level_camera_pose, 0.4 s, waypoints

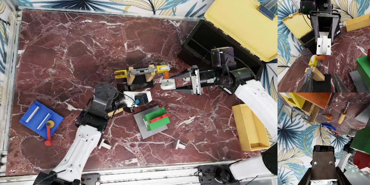R 249 664 208, -92 37 -10, 27 44 -86, 40. L 142 671 179, 89 22 40, 30 38 -88, 35. Camera 857, 17 96 24, 98 -17 0
R562666302408537490527544414040 L536668295589522540530538412035

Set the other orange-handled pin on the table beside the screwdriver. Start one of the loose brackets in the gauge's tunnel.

R562666302408537490527544414000 L537664294591516538527544415035
